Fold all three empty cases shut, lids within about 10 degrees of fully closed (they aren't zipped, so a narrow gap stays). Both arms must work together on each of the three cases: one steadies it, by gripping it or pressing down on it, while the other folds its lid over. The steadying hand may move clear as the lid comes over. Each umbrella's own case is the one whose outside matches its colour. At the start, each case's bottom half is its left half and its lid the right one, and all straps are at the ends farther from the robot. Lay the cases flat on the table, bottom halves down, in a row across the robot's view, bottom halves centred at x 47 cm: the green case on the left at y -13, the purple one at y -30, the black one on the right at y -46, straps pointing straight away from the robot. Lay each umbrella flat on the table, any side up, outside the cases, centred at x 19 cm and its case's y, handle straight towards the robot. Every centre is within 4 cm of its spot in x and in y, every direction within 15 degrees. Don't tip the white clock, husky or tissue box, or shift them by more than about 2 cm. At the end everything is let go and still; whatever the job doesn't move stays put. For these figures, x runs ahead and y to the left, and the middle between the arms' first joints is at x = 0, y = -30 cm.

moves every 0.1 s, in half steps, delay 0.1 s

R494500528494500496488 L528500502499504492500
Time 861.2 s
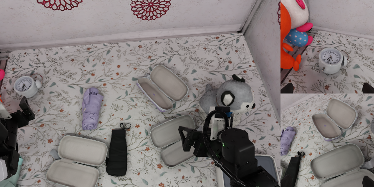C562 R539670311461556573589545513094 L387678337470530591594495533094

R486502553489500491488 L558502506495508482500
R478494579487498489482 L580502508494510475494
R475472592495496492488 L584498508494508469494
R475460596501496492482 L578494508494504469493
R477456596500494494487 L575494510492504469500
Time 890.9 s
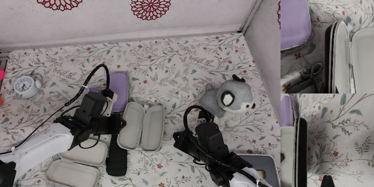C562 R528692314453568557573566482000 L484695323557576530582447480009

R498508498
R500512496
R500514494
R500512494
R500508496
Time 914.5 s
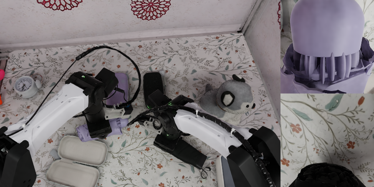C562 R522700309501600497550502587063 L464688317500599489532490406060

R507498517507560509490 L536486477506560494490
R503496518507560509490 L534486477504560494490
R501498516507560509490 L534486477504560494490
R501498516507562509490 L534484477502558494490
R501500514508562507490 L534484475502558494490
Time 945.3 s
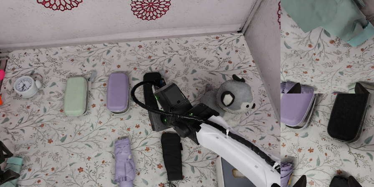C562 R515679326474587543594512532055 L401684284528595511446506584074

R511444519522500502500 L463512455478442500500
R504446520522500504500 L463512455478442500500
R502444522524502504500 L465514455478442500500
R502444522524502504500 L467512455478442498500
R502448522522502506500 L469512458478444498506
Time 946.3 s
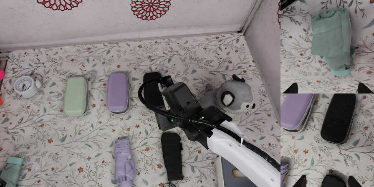C562 R518673327475583550594508533055 L388685276521597514408514536081

R494492506 L486510473486474497500
L486510473486474497500
L486510475486474497500
R498504498 L490510479486480497500
L495510482488486497500
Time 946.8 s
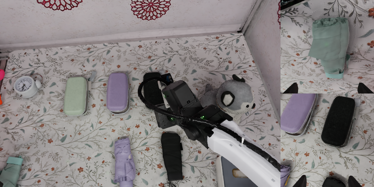C562 R518672328474582551594508533055 L385685274519597515404516523081

L497510486488492497500
L497508486490494497500
L497508486490494497500
L499508486490494497500
L499508488490496499500
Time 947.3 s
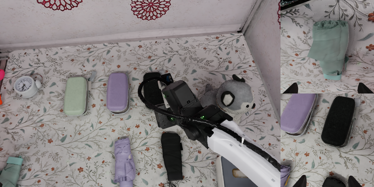C562 R518672328474582551594508533055 L385686273519597514403516520081

L501504492494498500500
L502502494
L504502496
L504502498
L504502498
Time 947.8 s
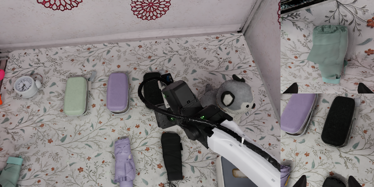C562 R518672328474582551594509533055 L384687272519598511403517518081

hold
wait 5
L500522500
L502546500
L500564504
L489564509
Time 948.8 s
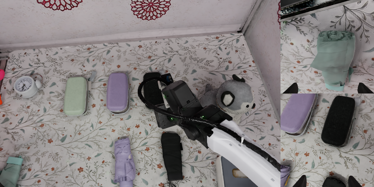C562 R518672328475582551594509533055 L387691270522597509404520517081

L481546517505500508500
L479538518507500511500
L480532521507500511500
L485532515505500508500
L485524515506500506500
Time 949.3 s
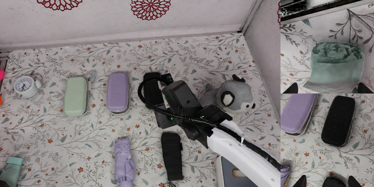C562 R518672328475582551594509533055 L387700270522597509404521517081

L485520515506500506500
L489518515504500506500
L491518513504500506500
L493520513504500506500
L491520511504500506500
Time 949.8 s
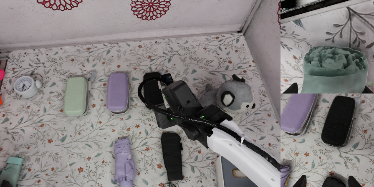C562 R518672328475582551594509533055 L387704271522597509404520517081

L491516511504500504500
L489508511504500504495
L487504511504500506495
L489502511504500504500
L491502509
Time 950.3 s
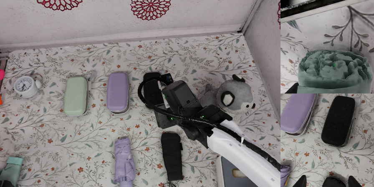C562 R518672328475582551594509533055 L387706271521597509403519517077

L491502509
L493502508
L494500506502500502460
L496500504502500502460
L498500502500500500473
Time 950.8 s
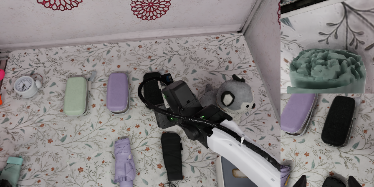C562 R518672328475582551594509533055 L387706272520598510403518517060

L500500502502500500477
L498498502502500500477
L498498502502500502477
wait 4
L504476504500508502490
L510452507500518502490
L519442508500532502490
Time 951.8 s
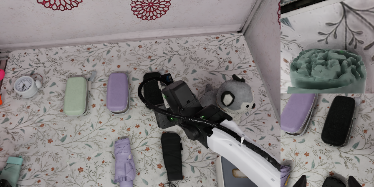C562 R518672328475582551594509533055 L387706272519598510403517519057

L525442508500544502490
L536458503496552500490
L542468497494556498490
L540472499494556498490
L536474501496556500490
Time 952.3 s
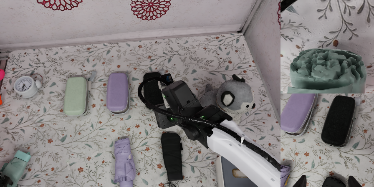C562 R518672328475582551594508533055 L392699275518598506411514544057

L534476505498558500490
L534478505498558502490
L532482506498558502490
L532484506498556502490
L530484506498556502490
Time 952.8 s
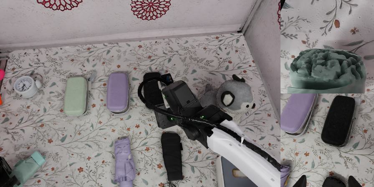C562 R518672328475582551594508533055 L399697277518598499433513573057

L530486506498556502490
L530486506498556500490
L530486506498558500490
L529488508496558500490
L529490508496558502490
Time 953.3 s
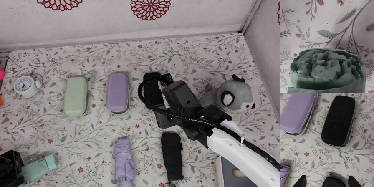C562 R518672328475582551594508533055 L405696279516599495458511590057

L530490506496558502490
L528490506496556502490
L527490508496556502490
L527490508494556502490
L527490508494558502490
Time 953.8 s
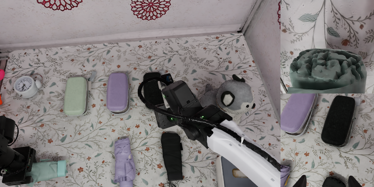C562 R518672328475582551594509533055 L412696282512599490496510599057

L527490508494558502490
L527490508496558504490
L529490508496556504490
L529490508496556504490
L527490510494556504490
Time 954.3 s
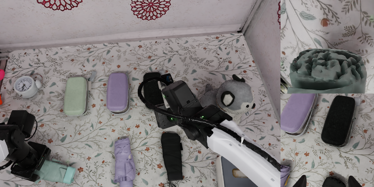C562 R518672328475582551594509533055 L419696284507599487527510596057

L527490512494558504490
L529490512494558504490
L529490512494558504490
L529490510494558504490
L529490510494558504490
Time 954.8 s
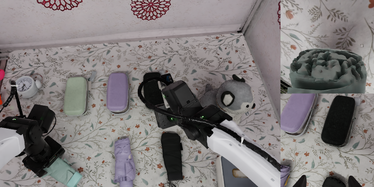C562 R518672328475582551594509533055 L427695288501599485561511578057

L529490510494558506490
L531490512494558506490
L531492514494558506490
L529496514494558506490
L529498514492558505490
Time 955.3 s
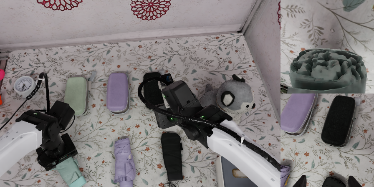C562 R518672328475582551594509533055 L435695291495599485584512552057

L527506512491560507490
L527512514493560508490
L521520512493554508490
L515524513496544506490
L511522519498536504490
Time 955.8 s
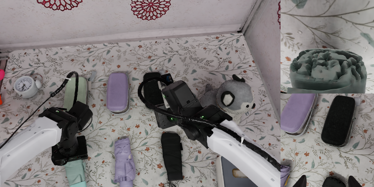C562 R518672328475582551594509533055 L441699292488598484597515521057

L509516519500530502490
L505514516502522502490
L503512514502516502490
L499514510502510504490
L498518506500508504490
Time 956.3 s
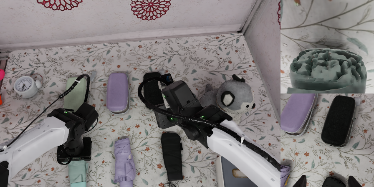C562 R518672328475582551594509533055 L443702294487598486599515509057

L496520502498508504490
L494516500498508504490
L492512497496506506490
L492506497496506506490
L492506497496506506490
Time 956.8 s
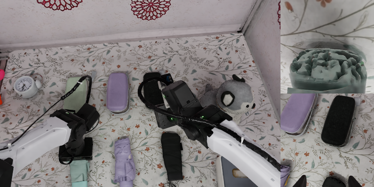C562 R518672328475582551594509533055 L444705295487598486599514507057

L492504497498506506490
L494502498498506504490
L494502498
L496500498
L496500498
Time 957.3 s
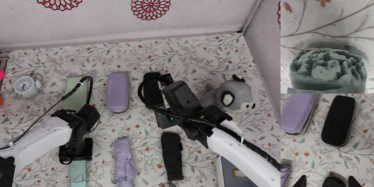C562 R518672328475582551594509533055 L443705295485598486599515505057

hold
hold
hold
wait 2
L500498498500498502518
L500498498500498500518
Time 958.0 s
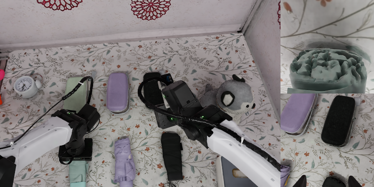C562 R518672328475582551594509533055 L443705295485598486599516504058

L500498500500498500515
hold
L504500504
L504500504
L505478508
L509456511
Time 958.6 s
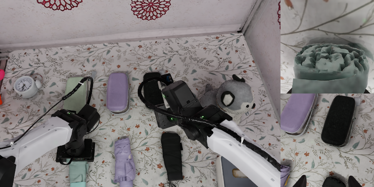C562 R518672328475582551594509533055 L442705294484597485598517504074

L511436511
L508428503
L502422494
L499422488
L497424486
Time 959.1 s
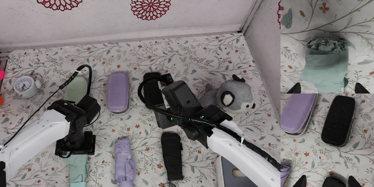C562 R518672328475582551594509533055 L445694298485598487599516504074

L495426486
L477438484496500502510
L463446483498500502510
L459460483498500502515
L463470489498500500511
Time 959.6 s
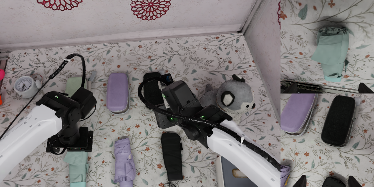C562 R518672328475582551594509533055 L443683297484598486599516505085

L471478492500502500506
L476482494
L478482496
L478484496
L480486496
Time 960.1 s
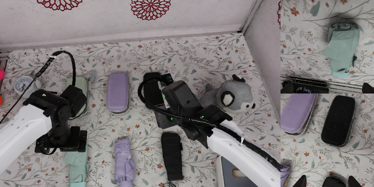C562 R518672328475582551594509533055 L439680296484598485598517505093

L486490497
L490492497
L492494497
L492494499
L492494499
